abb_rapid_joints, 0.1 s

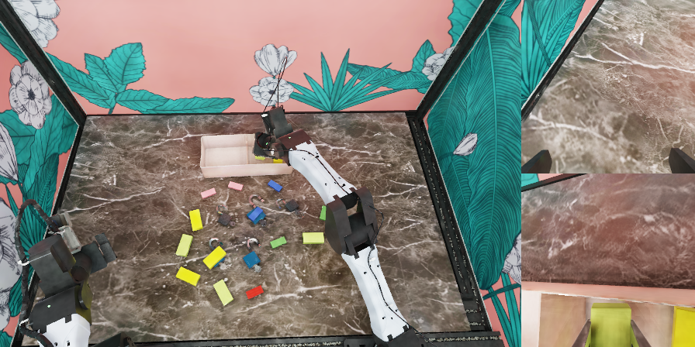R joints 26 151 136 -38 -5 32, 583 -21 43, 51 33 -80, 1 -93 -38, 28. L joints 21 46 30 -26 1 0, 247 411 138, 68 30 -67, 41 -91 0, 91. Camera -10 3 920, 49 -2 -87, -3 -100 0
T_ROB_R: MoveAbsJ [25.9,151.3,136.0,-38.1,-4.7,31.8], vmax, fine, tool0;
T_ROB_R: g_MoveTo 28.0;
T_ROB_L: MoveAbsJ [20.7,45.7,30.1,-26.0,0.6,-0.2], vmax, fine, tool0;
T_ROB_L: g_MoveTo 90.6;

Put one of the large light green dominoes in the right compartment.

T_ROB_R: MoveAbsJ [25.9,151.2,136.5,-38.3,-4.5,31.8], vmax, fine, tool0;
T_ROB_R: g_MoveTo 15.6;
